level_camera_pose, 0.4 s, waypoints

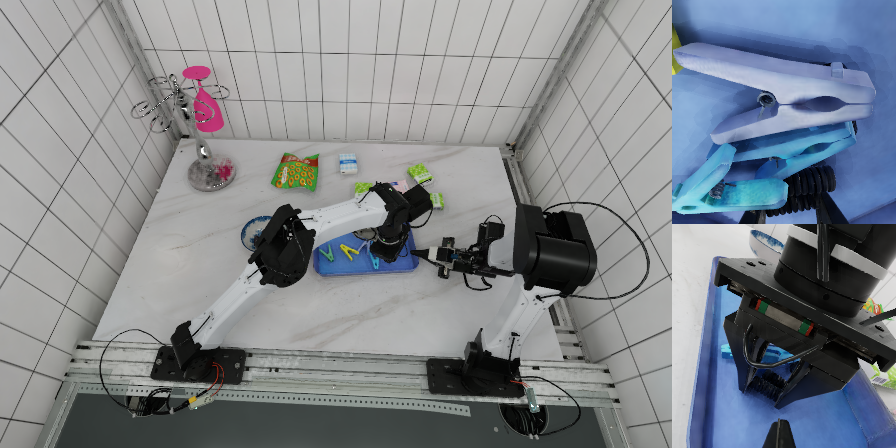R 199 782 452, -93 18 31, 19 -46 87, 0. L 140 815 468, 14 99 6, 51 -12 85, 30. Camera 833, -1 82 57, 100 1 0
R550695363407518531519454587000 L535704367514599506551488585030

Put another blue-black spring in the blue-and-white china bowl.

R550698363408523531518455588000 L535702367514599507551487585026
